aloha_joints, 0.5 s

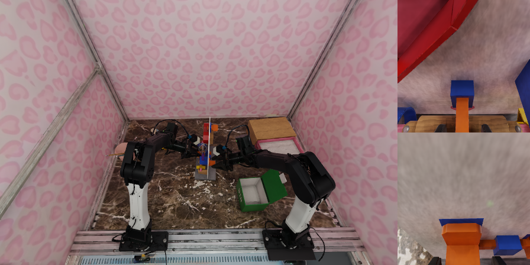R joints 25 104 56 1 -51 -39, 321 -12 108, 7 89 -46, 100 -9 -2, 43. L joints -12 122 84 -37 64 73, 385 65 104, -8 -90 -43, -100 8 2, 30. Camera -114 59 873, 64 1 -77, -1 -100 -2
[-0.216, 2.130, 1.465, -0.654, 1.109, 1.269, 0.33, 0.440, 1.808, 0.980, 0.022, -0.882, -0.682, 0.47]

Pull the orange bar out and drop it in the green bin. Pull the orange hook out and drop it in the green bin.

[-0.216, 2.126, 1.465, -0.653, 1.109, 1.269, 0.00, 0.443, 1.803, 0.982, 0.006, -0.875, -0.687, 0.15]
